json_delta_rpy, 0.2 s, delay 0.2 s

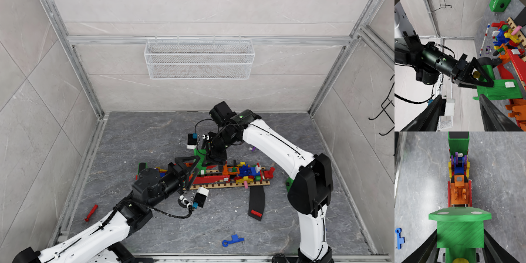R 337 32 188, -1 53 -85, 100 6 3, 60. L 258 63 262, 67 -74 -10, -9 6 -99, 61. Camera -120 65 888, 64 -1 -77, 0 -100 1

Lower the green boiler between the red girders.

{"right": {"position": {"x": 0.8, "y": 2.1, "z": -4.1}, "grip": 0.53}, "left": {"grip": 0.65}}
